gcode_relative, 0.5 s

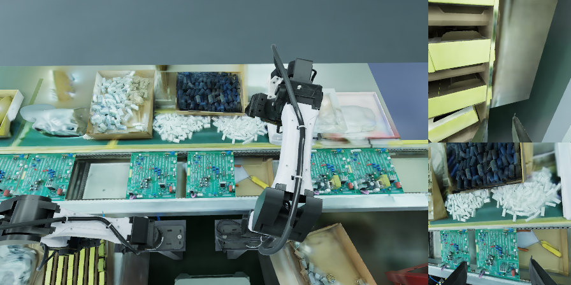R 316 -170 261, 47 31 -83, -7 -92 -38, 59. L 68 411 -150, 42 6 -91, 90 13 42, 22. Camera -118 -26 872, 48 -2 -88, -2 -100 1

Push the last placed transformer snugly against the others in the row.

T1 G91 G1 X0.0 Y0.0 Z0.0 A0.0 B0.0 C0.0 S60.2
T2 G91 G1 X0.2 Y0.5 Z-0.1 A0.0 B0.0 C0.0 S21.5
